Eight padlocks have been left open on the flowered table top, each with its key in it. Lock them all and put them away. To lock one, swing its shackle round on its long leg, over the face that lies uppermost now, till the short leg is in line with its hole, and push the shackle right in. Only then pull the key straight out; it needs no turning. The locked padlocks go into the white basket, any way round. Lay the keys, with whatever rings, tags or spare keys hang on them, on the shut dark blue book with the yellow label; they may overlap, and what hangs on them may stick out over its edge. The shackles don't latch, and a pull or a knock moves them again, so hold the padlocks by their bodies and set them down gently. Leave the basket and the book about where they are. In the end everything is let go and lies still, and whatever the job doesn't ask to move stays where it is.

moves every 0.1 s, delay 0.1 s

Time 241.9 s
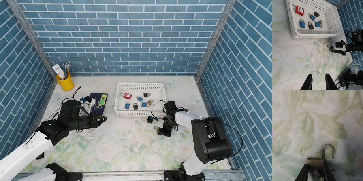C550 R539713348470595508533502594029 L462666343565559548574436479024

R467431503519481517490 L503496504499500500489
R447432499523473523490 L505491508499500500489
R427441494526465528490 L513496512500500500493
R413445492529460532490 L519500514
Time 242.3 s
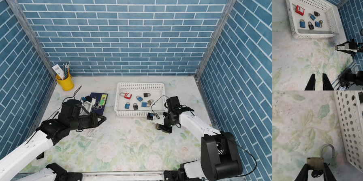C550 R529695349454587520516486598029 L462666344565560547574436479013

R408446493531458534490 L522507513
R408444493533457535490 L522509513
R415445497531462532490 L516506512501497498500
R422450499528467529490 L511505509500497498500
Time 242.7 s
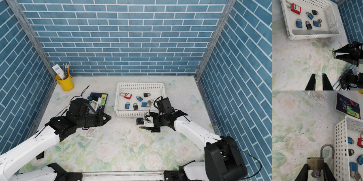C550 R504685346426565516486462591029 L469669346565561546574437477013

R440466502521475523490 L506503507500497498500
R453476506517481519490 L505503505500497498500
R469476507513487515490 L503504504
R479475504511490512490 L503503503
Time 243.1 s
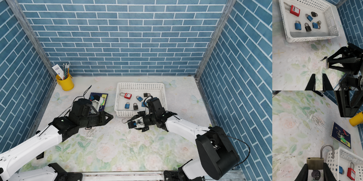C550 R491684346417555509477451584029 L470670348565559547574437477013

R485474501509492510490 L502502503
R487475499508493509490 L502502502
R488477499507493508490 L502503502
R489478498506494508490 L502503501
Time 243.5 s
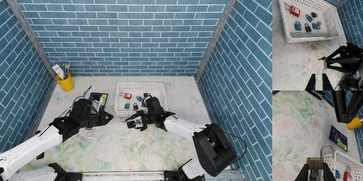C550 R489683347414551509477446581029 L470670348565559548574436478013

R491480498505495506490 L501502501
R494484500504496505490
R496488501503498503490
R499493500
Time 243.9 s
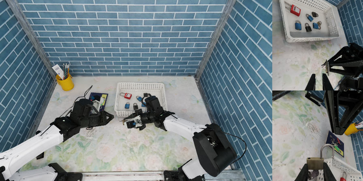C550 R487679347411546507476442578029 L470670348565559548574436479013

R501498500
hold
hold
hold
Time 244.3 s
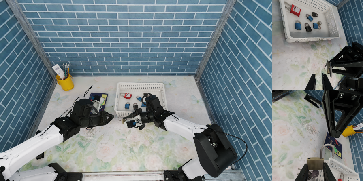C550 R487677347411545507476441577029 L470670348565559548574436479013

hold
hold
hold
hold
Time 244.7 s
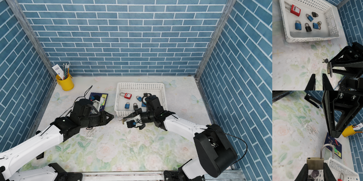C550 R487677347411545507476441577029 L470670348565559548574436479013

R501502500
hold
hold
R501502500
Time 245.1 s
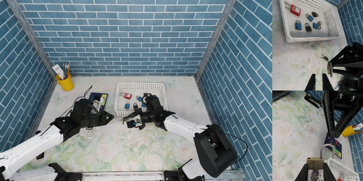C550 R487677347411545507476441577029 L470670348565559548574436479013

R501502500
R501502500
R501502500
R501502500
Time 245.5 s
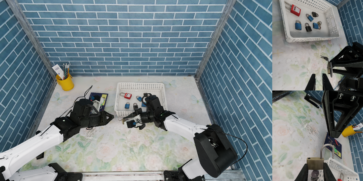C550 R487677347411545507476441577029 L470670348565559548574436479013

R501502500
hold
hold
hold
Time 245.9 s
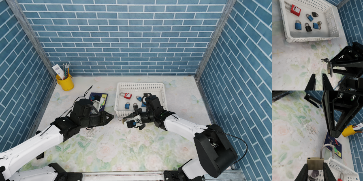C550 R487677347411545507476441577029 L470670348565559548574436479013

hold
hold
hold
hold
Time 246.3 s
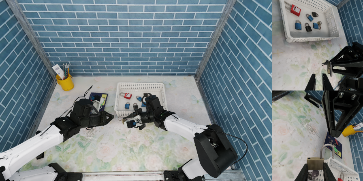C550 R487678347411545507476441577029 L470670348565559548574436479013

hold
hold
hold
hold
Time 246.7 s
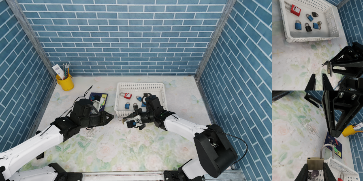C550 R487678347411545507476441577029 L470670348565559548574436479013

hold
hold
hold
hold
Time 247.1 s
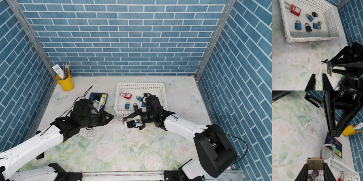C550 R487678347411545507476441577029 L470670348565559548574436479013

hold
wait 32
L504494505489490491500
L508489511479481482500
L512492514470472475500
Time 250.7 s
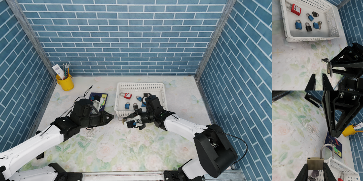C550 R487678347411545507476441577029 L471672349564560547572432489013

L515492515466468471500
L512498510467469473500
L508502506469472477500
L506497504479480483500
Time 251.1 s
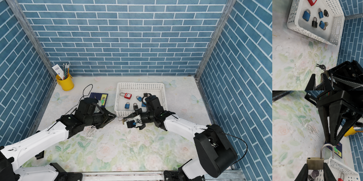C550 R487678347411545507476441577029 L473675351564562545553422532013

L504494504488487489500
L504492503495493493500
L504492503498496495500
L504492503499498497500
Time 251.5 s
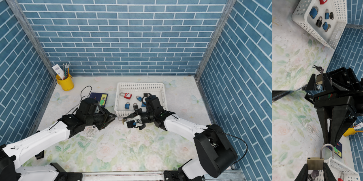C550 R487678347411545507476441577029 L473675351564563545544422545013

L504493503500498497500
L503493503
L503493503
L502494503
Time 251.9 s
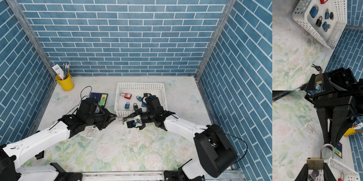C550 R487678347411545507476441577029 L474675351564562545542422547013

L501495503
L501497501
L500499500
hold
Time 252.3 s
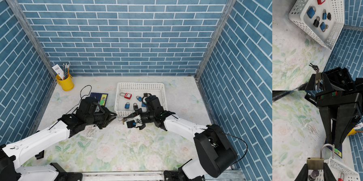C550 R487678347411545507476441577029 L474673352564561547541421546013

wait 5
L505507492499504501500
L510513485499508501500
L513514481498509501511
L512514481498509502511
L512512480498509502507
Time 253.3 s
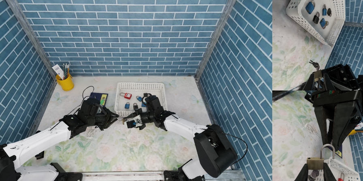C550 R487678346411545507476441577029 L478674349566561543544421543023

L512511479498509501500
L512511479498509501500
L511512478498509502500
L504509478497507502500
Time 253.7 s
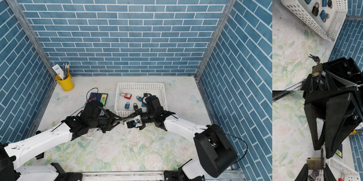C550 R487678346411545507476441577029 L482674344569561539547421540024

L496507479497506502500
L491506484497503503481
L489505485498502503481
L488507489507507510491
